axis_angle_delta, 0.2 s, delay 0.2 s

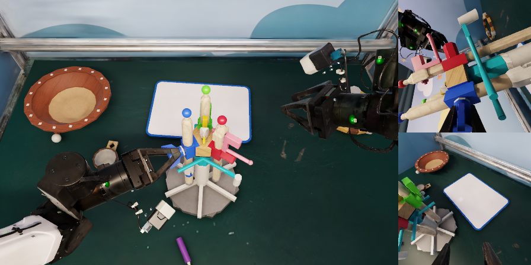R 361 -183 254, 55 64 -54, 72 -69 -9, 37. L 276 54 205, 45 -89 0, 37 18 -91, 20. Camera 4 10 703, 54 -1 -84, -1 -100 1

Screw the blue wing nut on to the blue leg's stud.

right position: 0.0 0.0 0.0; gripper: 3.7
left position: 0.0 0.0 0.0; gripper: 5.8
